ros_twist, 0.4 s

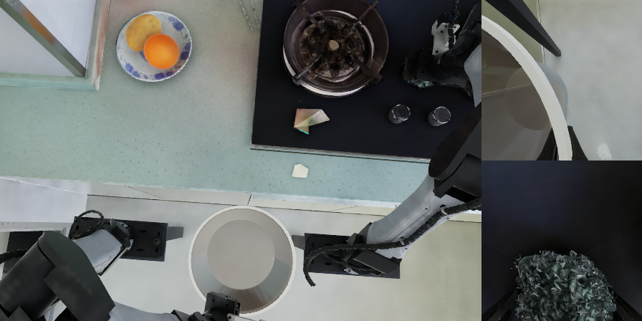R 429 -410 27, 27 -1 -96, -6 -100 -1, 87. L -132 -10 -15, 12 -39 -91, -98 9 -17, 11. Camera 49 -9 816, 18 1 -98, 7 -100 0

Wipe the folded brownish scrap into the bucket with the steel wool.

right_twist: {linear: {x: 0.001, y: 0.000, z: 0.001}, angular: {x: 0.00, y: 0.00, z: 0.00}}
right_gripper: {position: 0.088}
left_twist: {linear: {x: 0.020, y: -0.067, z: -0.026}, angular: {x: 0.00, y: -0.01, z: 0.00}}
left_gripper: {position: 0.000}
